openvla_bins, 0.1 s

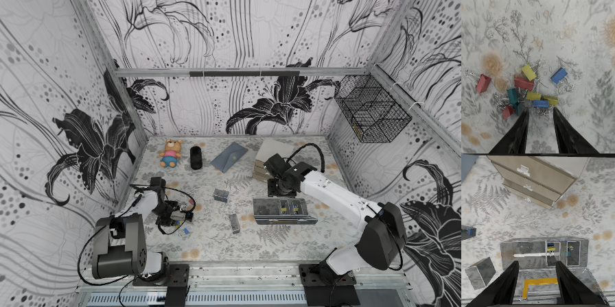R 198 159 818, 3 36 93, 100 2 -4, 56. L -237 291 853, 24 60 76, -18 80 -57, 36. Camera 882, 0 -64 -76

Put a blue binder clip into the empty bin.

128 128 128 128 128 128 153 128 128 128 128 128 128 99
